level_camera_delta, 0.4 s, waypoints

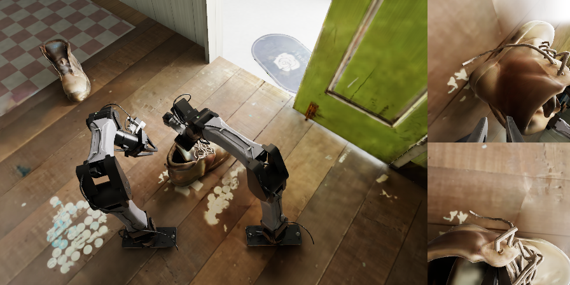R -132 828 493, -35 90 26, 56 -2 83, 3. L -254 835 458, 60 80 9, 78 -61 17, 22. Camera 1008, -2 86 51, 100 3 0

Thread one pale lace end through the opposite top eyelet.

R502497500501500500515 L500500500500500500501
